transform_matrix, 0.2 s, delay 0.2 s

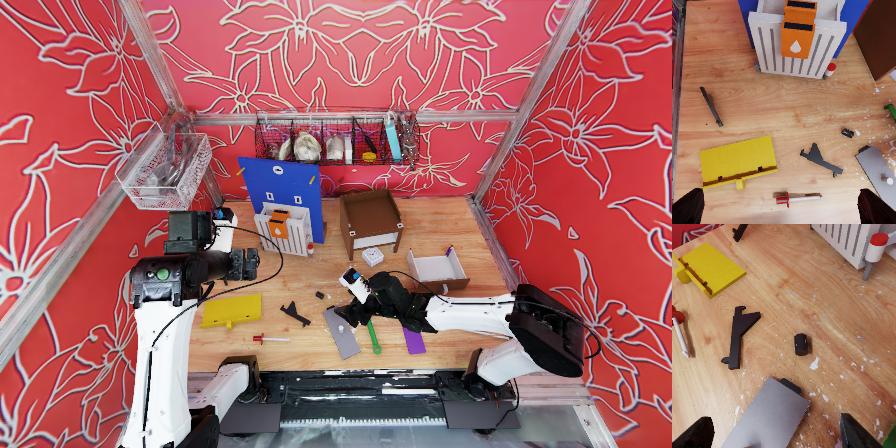R 205 40 108, 36 74 -57, 83 -53 -16, 78. L 207 300 330, 63 -5 -78, -8 -100 0, 93. Camera -153 63 862, 66 0 -75, -1 -100 -1
right matrix: 0.425 0.830 0.362 0.205 0.412 -0.533 0.739 0.040 0.806 -0.165 -0.568 0.108; gripper: 0.078
left matrix: 0.775 -0.080 0.627 0.207 -0.060 -0.997 -0.052 0.300 0.629 0.002 -0.777 0.330; gripper: 0.093

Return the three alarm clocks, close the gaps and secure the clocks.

right matrix: 0.320 0.841 0.436 0.247 0.396 -0.537 0.745 0.031 0.861 -0.066 -0.505 0.101; gripper: 0.085
